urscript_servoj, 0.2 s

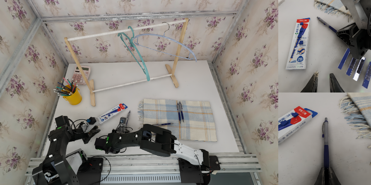R joints 80 139 98 -53 53 96, 205 97 13, 78 -18 -59, -23 -97 -1, 8. L joints 26 57 20 -45 51 79, 176 243 76, 43 -66 -62, -84 -55 0, 21. Camera -129 -7 923, 54 1 -84, -1 -100 -2
servoj([1.3996, 2.4300, 1.7067, -0.9235, 0.9258, 1.6813]) # right
rq_move(233) # right
servoj([0.4464, 0.9862, 0.3438, -0.7846, 0.8940, 1.3707]) # left
rq_move(197) # left

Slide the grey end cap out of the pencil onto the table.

rq_move(255) # right
rq_move(195) # left
